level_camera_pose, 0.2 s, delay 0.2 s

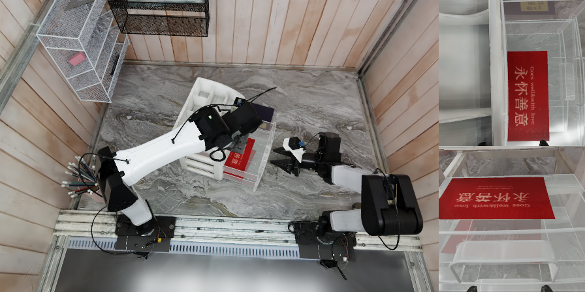R 196 844 402, -90 31 30, 32 3 95, 43. L 40 714 400, 18 87 45, 94 -2 -35, 35. Camera 934, 0 88 47, 100 0 0
R549711350410531530532503595043 L510679350518587545594498465035

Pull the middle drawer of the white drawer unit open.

R549711350410532530532504595043 L508668349515586549595501469035
